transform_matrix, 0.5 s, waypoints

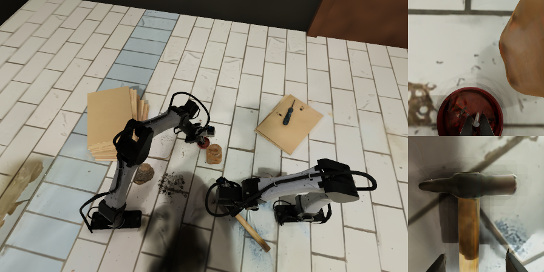R 39 -99 47, 12 11 -99, 62 -78 -1, 52. L 351 16 29, -15 -55 -83, -97 23 2, 6. Camera -185 41 991, 51 -3 -86, -4 -100 1
right matrix: 0.772 0.624 0.125 0.039 0.614 -0.781 0.108 -0.099 0.165 -0.007 -0.986 0.047; gripper: 0.052
left matrix: -0.183 -0.972 -0.146 0.351 -0.805 0.233 -0.546 0.016 0.565 0.017 -0.825 0.029; gripper: 0.006

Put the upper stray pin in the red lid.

right matrix: 0.771 0.625 0.122 0.039 0.616 -0.781 0.105 -0.099 0.161 -0.006 -0.987 0.035
left matrix: -0.189 -0.972 -0.139 0.352 -0.804 0.234 -0.547 0.015 0.564 0.008 -0.826 0.030; gripper: 0.063
